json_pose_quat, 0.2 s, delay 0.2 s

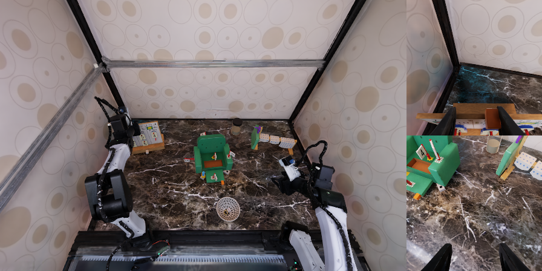R 222 -281 178, 66 34 -67, 47 -88 1, 55. L 492 428 232, 89 19 -42, 21 -98 0, 50. Camera -123 63 884, 64 -1 -77, -1 -100 1
{"right": {"position": [0.222, -0.281, 0.178], "rotation": [0.093, -0.886, -0.221, -0.396], "gripper": 0.055}, "left": {"position": [0.492, 0.428, 0.232], "rotation": [0.056, -0.838, -0.089, -0.535], "gripper": 0.050}}

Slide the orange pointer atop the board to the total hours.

{"right": {"position": [0.222, -0.281, 0.177], "rotation": [0.094, -0.886, -0.221, -0.396]}, "left": {"position": [0.465, 0.412, 0.239], "rotation": [0.051, -0.853, -0.084, -0.513]}}
